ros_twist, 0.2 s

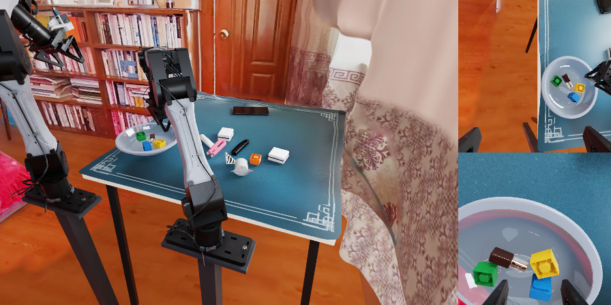R 351 101 83, 7 9 -99, -56 -82 -11, 51. L 272 359 303, 55 -18 -82, 0 -98 21, 95. Camera -377 -416 515, 79 29 -54, 34 -94 0

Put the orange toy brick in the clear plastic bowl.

right_twist: {linear: {x: 0.000, y: -0.143, z: 0.004}, angular: {x: -0.06, y: 0.03, z: 0.22}}
right_gripper: {position: 0.051}
left_twist: {linear: {x: 0.000, y: 0.000, z: 0.000}, angular: {x: 0.00, y: 0.00, z: 0.00}}
left_gripper: {position: 0.095}
